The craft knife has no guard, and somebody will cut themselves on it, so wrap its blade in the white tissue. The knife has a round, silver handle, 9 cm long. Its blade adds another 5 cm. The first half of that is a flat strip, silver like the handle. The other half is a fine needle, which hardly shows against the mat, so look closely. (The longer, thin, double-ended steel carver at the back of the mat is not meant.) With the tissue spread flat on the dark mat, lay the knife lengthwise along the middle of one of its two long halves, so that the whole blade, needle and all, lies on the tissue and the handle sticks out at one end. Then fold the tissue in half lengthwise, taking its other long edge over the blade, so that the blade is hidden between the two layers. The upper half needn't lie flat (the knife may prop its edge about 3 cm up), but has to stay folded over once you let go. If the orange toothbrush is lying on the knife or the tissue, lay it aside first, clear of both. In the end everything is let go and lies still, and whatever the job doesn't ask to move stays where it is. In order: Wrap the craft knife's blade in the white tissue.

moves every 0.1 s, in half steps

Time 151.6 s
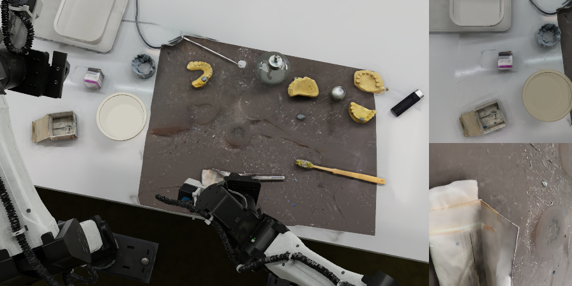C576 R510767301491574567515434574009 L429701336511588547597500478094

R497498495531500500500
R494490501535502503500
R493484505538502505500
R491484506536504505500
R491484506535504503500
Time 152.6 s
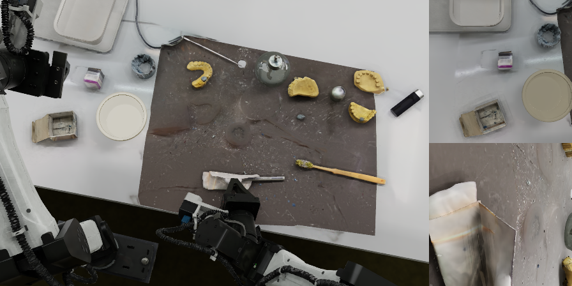C576 R510768299491555583515418555009 L429701336511588547597500478094

R496490503
R495494503
R494496501
R494496501
R496496501
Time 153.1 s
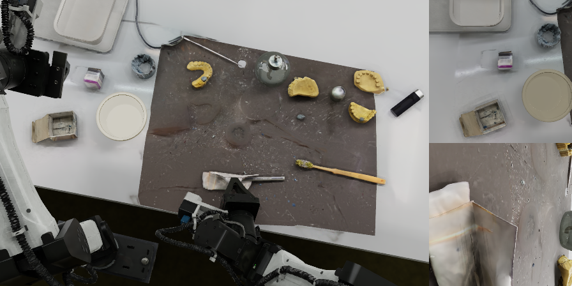C576 R510767299492553584514417554009 L429701336511588547597500478094

R496496501
R496498501
R496498503
R496498503
R496498501
R496498501
hold
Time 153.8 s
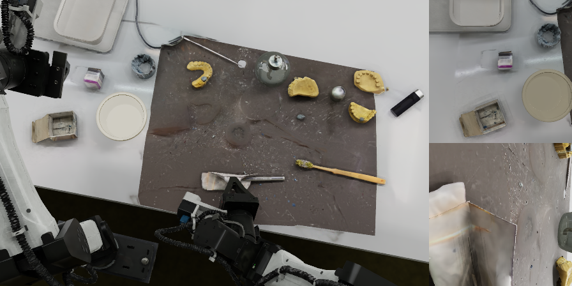C576 R509767299491553585514417553009 L429701336511588547597500478094

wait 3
R502502498494496501500
R501502496490492502500
R500506492485488499500
R502508487481484498500
R503512485478484494500
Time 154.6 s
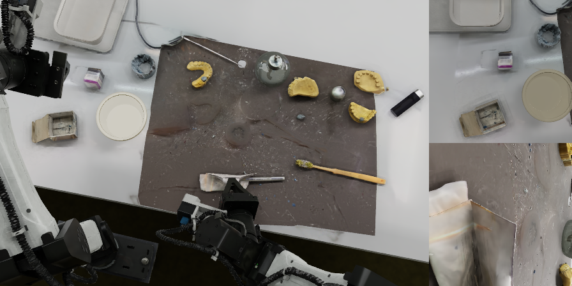C576 R509767299487556582512419557009 L429701336511588547597500478094

R503514483478482492500
R503516483478484492500
R503516485478486492500
R503514485482488491500
R504512487484488493500
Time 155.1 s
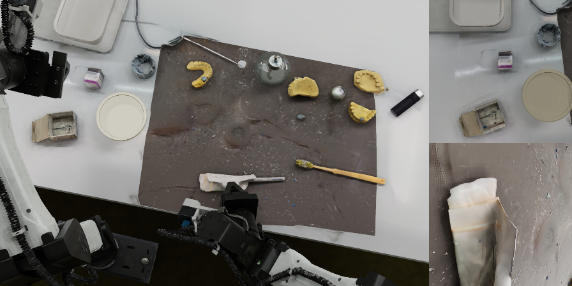C576 R508769297485564575504424565009 L429701336511588547597500478094

R504510489487492494500
R505506493491494498500
R503502495494496499500
R505502495494498501500
R505502495494498501500
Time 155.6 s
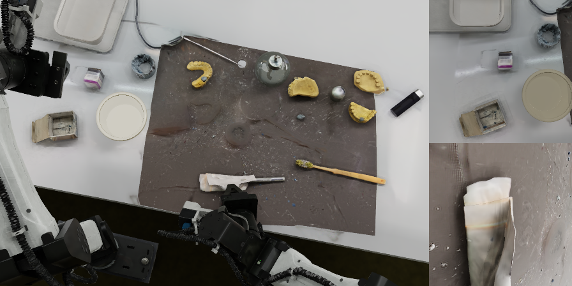C576 R508769296484567573501426567009 L429701336511588547597500478094

R504502497
R504504497
R502504498
hold
hold
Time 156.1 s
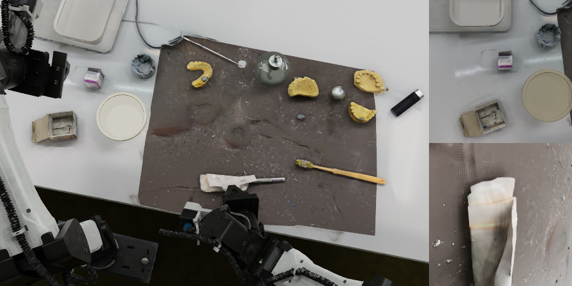C576 R509770295483568571501428569009 L429701336511588547597500478094

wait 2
R500498502500504500500
R500496502500506500500
R499496504500510500500
R499496506502512502500
R499498506502514502500
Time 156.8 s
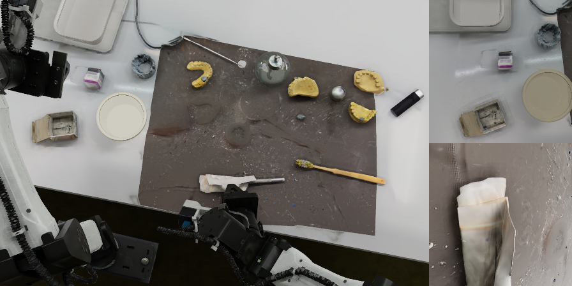C576 R508769296484568572503428569009 L429701336511588547597500478094

R503504505502514500500
R503504504502512498500
R502504502502508498500
R502502500502506498500
R502504500502506498500
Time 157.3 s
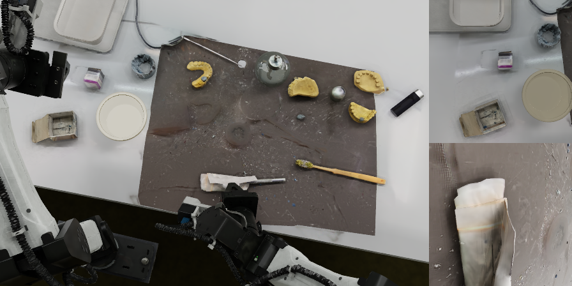C576 R509769296487568572506428569009 L429701336511588547597500478094

hold
hold
hold
hold
hold
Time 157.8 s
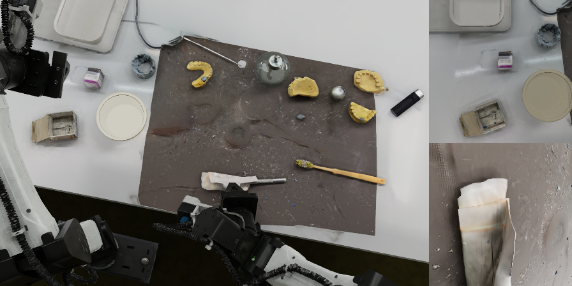C576 R509769297489568573507427568009 L429701336511588547597500478094

hold
hold
R500500498500498500514
R500500498500498500511
R500500500500498500507
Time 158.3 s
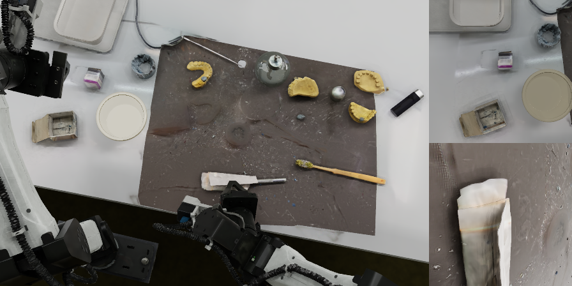C576 R509769297489568573507427568019 L429701336511588547597500478094

hold
hold
hold
R501486484
R504472469
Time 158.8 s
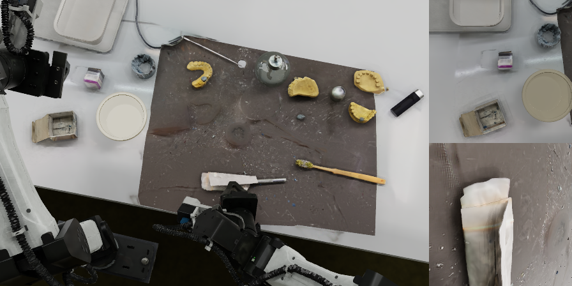C576 R509769295489568572505428569019 L429701336511588547597500478094

R508452466487498496506
R511438475473500495506
R515442501451502489527
R519462513433498483524
R524482516418494477513
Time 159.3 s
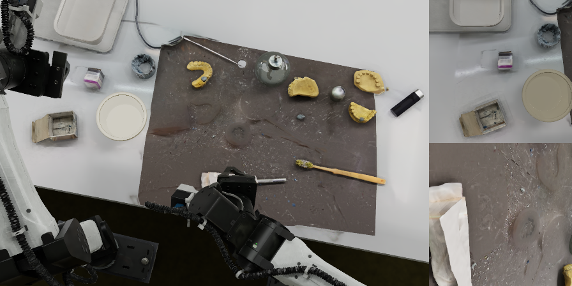C576 R507753299490579561507440579045 L429701336511588547597500478094

R517496505407484476500
R513494495404482478500
R510488490404482480500
R510490480413484485500
R514494469422486487500
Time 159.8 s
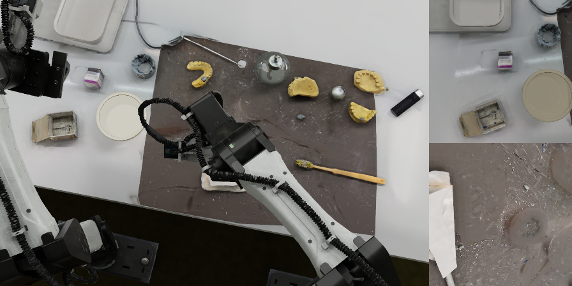C576 R506747310498598521500479598046 L429701336511588547597500478094

R521502453441490491500
R520506447456492494500
R519508449469496496500
R513508463477498498500
R509506474482498500500
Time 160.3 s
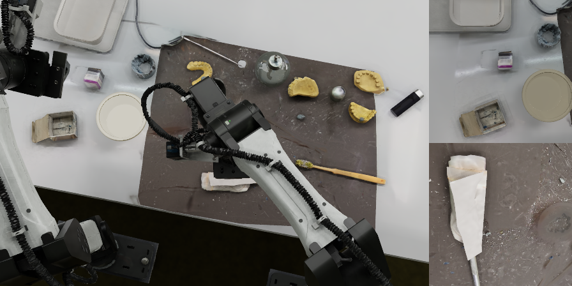C576 R508747307501600505497495600046 L429701336511588547597500478094

R506506476484498501500
R505506483486500501500
R504504489490500500500
R503504493
R502500498
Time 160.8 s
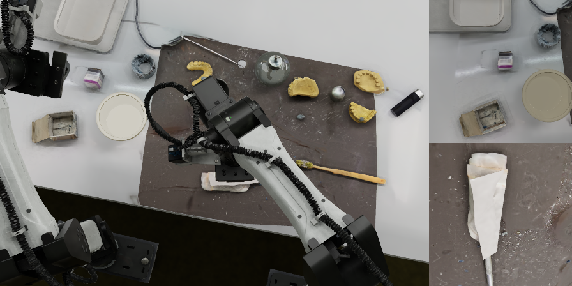C576 R509748304501600498496502600046 L429701336511588547597500478094

hold
hold
hold
hold
hold
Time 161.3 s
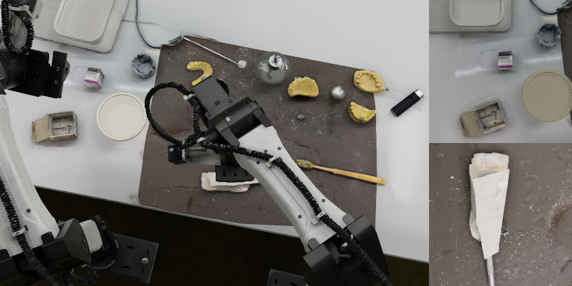C576 R509748304501600498496502600046 L429701336511588547597500478094

hold
hold
hold
hold
hold
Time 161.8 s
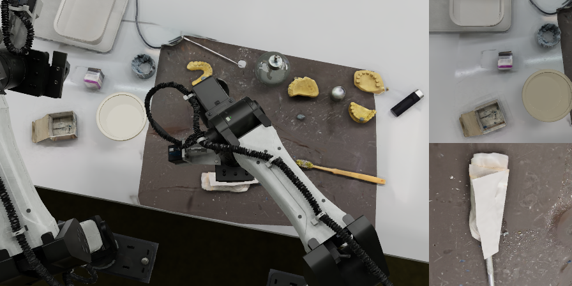C576 R509748304501600498496502600046 L429701336511588547597500478094

hold
hold
hold
hold
hold
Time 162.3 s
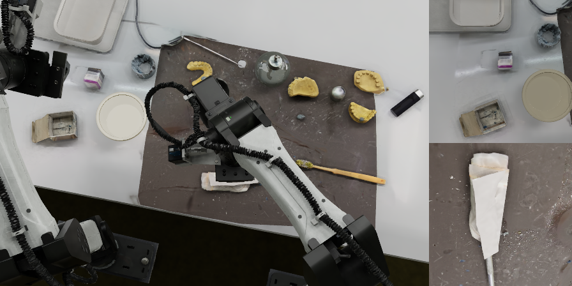C576 R509748304501600498496502600046 L429701336511588547597500478094

done
